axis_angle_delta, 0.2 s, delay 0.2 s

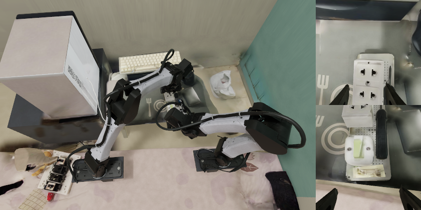R 210 -107 36, 64 6 -76, 11 -99 2, 91. L 377 -72 66, 43 7 -90, 11 -99 -3, 52. Camera -199 11 869, 51 -2 -86, -8 -100 -2

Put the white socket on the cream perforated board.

right gripper: 9.2
left position: 0.0 0.1 -1.8; rotation: 0.30 -0.82 0.49 0.5; gripper: 4.8
